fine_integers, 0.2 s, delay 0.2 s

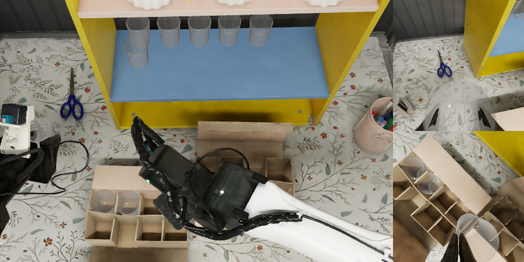R 228 30 172, 34 30 -89, 69 -72 2, 4. L 335 287 193, 84 -18 -51, -20 -98 1, 45. Camera 2 -8 869, 46 0 -89, -1 -100 0
22787,3021,17178,-26979,-10885,-6555,355,33512,28731,19284,26263,-2668,14966,4481

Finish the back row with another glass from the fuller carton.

26589,-10248,18987,-27482,-9426,-7000,12,37926,17211,22905,26971,362,16288,3909
